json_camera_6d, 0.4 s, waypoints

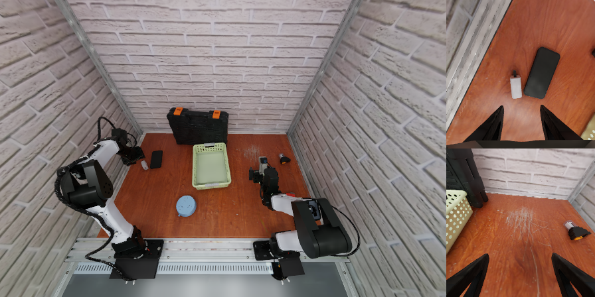R 207 112 814, -2 -45 89, 100 -8 -2, 91. L -494 66 842, -2 36 93, 85 -48 20, 55. Camera 800, 1 -63 -78
{"right": {"position": [0.207, 0.112, 0.814], "rotation": [-0.078, -0.887, -0.455, 0.997, -0.079, -0.016], "gripper": 0.091}, "left": {"position": [-0.494, 0.066, 0.842], "rotation": [-0.519, -0.801, 0.299, 0.855, -0.479, 0.200], "gripper": 0.055}}

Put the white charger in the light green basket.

{"right": {"position": [0.207, 0.112, 0.814], "rotation": [-0.078, -0.887, -0.455, 0.997, -0.079, -0.016], "gripper": 0.091}, "left": {"position": [-0.505, 0.100, 0.904], "rotation": [-0.565, -0.767, 0.304, 0.825, -0.517, 0.229], "gripper": 0.054}}
